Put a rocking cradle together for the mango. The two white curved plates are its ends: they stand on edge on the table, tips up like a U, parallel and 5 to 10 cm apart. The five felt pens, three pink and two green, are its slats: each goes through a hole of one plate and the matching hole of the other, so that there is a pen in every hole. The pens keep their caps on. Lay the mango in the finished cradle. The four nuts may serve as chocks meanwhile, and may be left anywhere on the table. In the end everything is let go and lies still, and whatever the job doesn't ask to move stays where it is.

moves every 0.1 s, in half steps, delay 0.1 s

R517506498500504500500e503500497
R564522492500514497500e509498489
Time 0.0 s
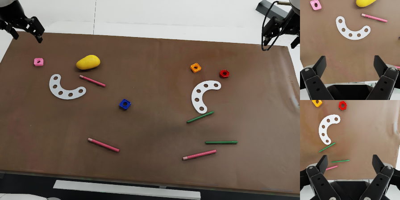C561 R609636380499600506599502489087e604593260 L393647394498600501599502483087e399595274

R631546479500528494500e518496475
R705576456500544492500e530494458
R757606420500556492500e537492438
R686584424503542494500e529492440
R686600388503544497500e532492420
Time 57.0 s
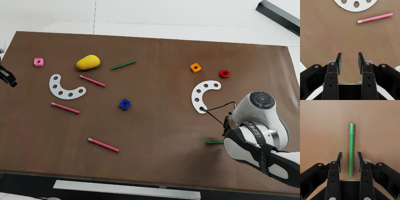C561 R585723328502600501504501400033e610592232 L368675367502600499586498450034e391593250

R485500495 L495498489
R492500497 L499502490
L503506492
L504506496
L504504499
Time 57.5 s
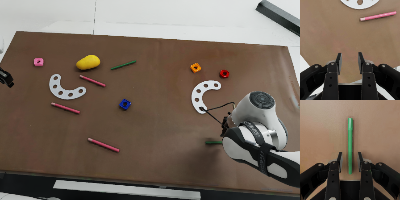C561 R583723328500600500502500400033e610592232 L367674365500600500588500452034e391593248

L503502503
L501500504
L501500504
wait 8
R500512503
R500526503
R500536503
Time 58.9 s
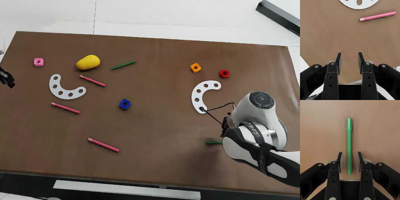C561 R583723327500600499502499400033e610592233 L368675365500600500587500452034e391593248

R500542506
R498538504
R500530503
R499524501
R499518501
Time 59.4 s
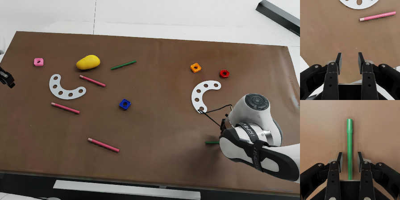C561 R584729328501600498502498400033e608591238 L368675365500600500587500452034e391593248

R497514500
R497512500506498503500
R497512500506498503500
R499512499
R499512496
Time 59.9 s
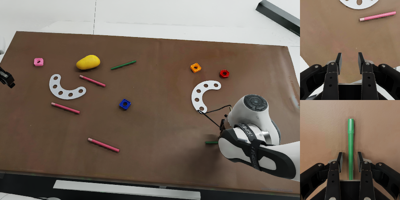C561 R584730328501600498502498400033e607591240 L368675365500600500587500452034e391593248

R499512496
R499512499
R499514499
R499514499
R500514497
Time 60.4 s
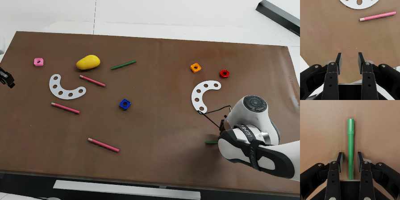C561 R583731328501600499502499400033e607591241 L368675365500600500587500452034e391593248

R499516496
R499516496
R500516494
R500516494
R500516494
R500516494
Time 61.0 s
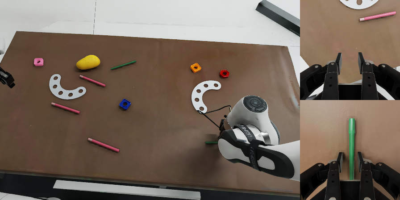C561 R583732329501600499502499400033e607591241 L368675365500600500587500452034e391593248

R500500500500500500500
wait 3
R500498497
R500494494500498503500
R500494494
R500494494
R500494494
R502496496
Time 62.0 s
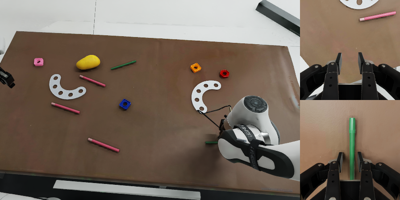C561 R583732329501600500502500400033e607591241 L368675365500600500587500452034e391593248

R500496494
R500496494
R500494494
R500496494
R500496494
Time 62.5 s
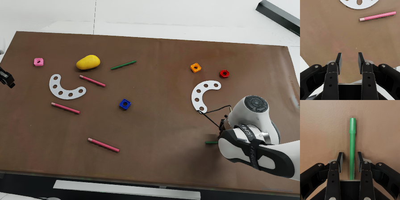C561 R583732329500600499503499400033e607591241 L368675365500600500587500452034e391593248

R500496494
R502496496
R500496497
R500496500
R499496501
R500496503
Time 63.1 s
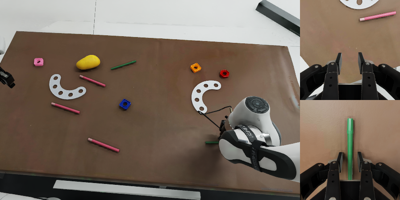C561 R583731328500600499503499400033e608591240 L368675365500600500587500452034e391593248

hold
hold
hold
hold
R500500503500500500467
R500500503500500500467
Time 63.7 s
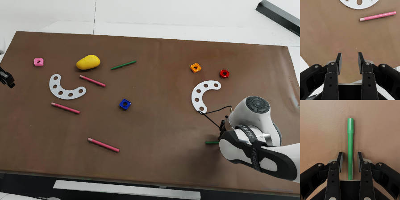C561 R583731328500600500503500400032e608591240 L368675365500600500587500452034e391593248

R500500503500500500468
R500500503500500500484
R500500503500500500491
R500500503500500500491
R500500503500500500491
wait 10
R499482501
R499464501500502500491
R474456519500508500491
